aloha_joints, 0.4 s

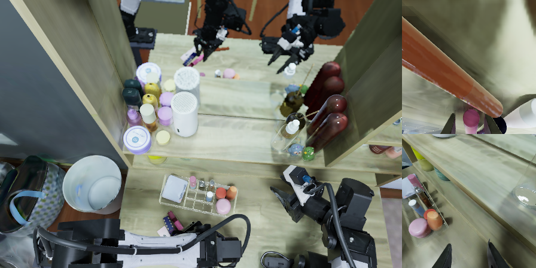R joints -11 38 24 -34 -47 -38, 210 -225 152, 59 63 -51, 73 -68 0, 37. L joints -84 114 71 -58 -15 53, 77 15 15, 25 22 -94, -66 75 0, 28. Camera 16 -23 896, 40 2 -92, 8 -100 1
[-1.473, 1.995, 1.234, -1.018, -0.267, 0.928, 0.31, -0.191, 0.669, 0.423, -0.595, -0.813, -0.672, 0.40]

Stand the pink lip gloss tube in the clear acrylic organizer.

[-1.473, 1.995, 1.234, -1.018, -0.267, 0.928, 0.08, -0.191, 0.669, 0.423, -0.595, -0.813, -0.672, 0.40]
